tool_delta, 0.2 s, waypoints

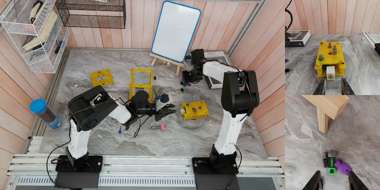R 278 786 616, -8 91 41, 98 0 21, 40. L 164 720 384, 98 16 10, 10 1 -100, 23. Camera 839, 2 84 54, 100 -2 0

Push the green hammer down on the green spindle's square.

R502495519500500500499 L500500500500500500501
